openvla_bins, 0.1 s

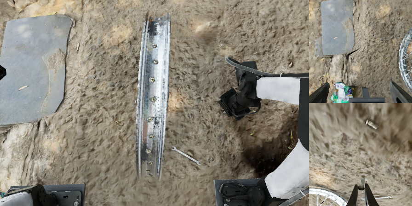R 260 29 823, -17 30 94, 57 81 -16, 9. L -366 -63 450, -1 -15 99, 100 -2 1, 92. Camera 870, 1 -33 -94

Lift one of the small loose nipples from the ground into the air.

124 128 121 131 122 127 0 128 128 128 128 128 128 255
